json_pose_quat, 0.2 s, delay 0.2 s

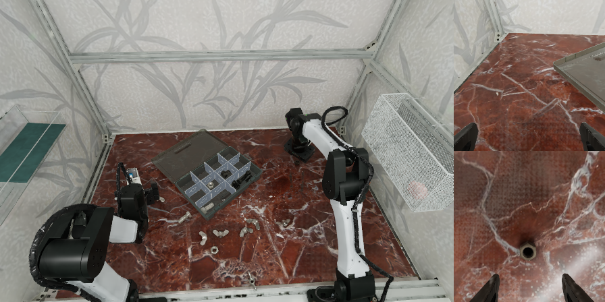R 511 -290 57, 20 -22 -95, -74 -67 0, 57. L 384 342 81, 90 27 -35, 27 -96 -7, 93. Camera -120 36 816, 67 -3 -74, -5 -100 0
{"right": {"position": [0.511, -0.290, 0.057], "rotation": [0.061, 0.904, -0.399, 0.139], "gripper": 0.057}, "left": {"position": [0.384, 0.342, 0.081], "rotation": [0.106, -0.816, -0.090, -0.561], "gripper": 0.093}}

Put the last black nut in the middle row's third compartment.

{"right": {"position": [0.516, -0.294, 0.029], "rotation": [0.058, 0.914, -0.382, 0.127], "gripper": 0.058}}
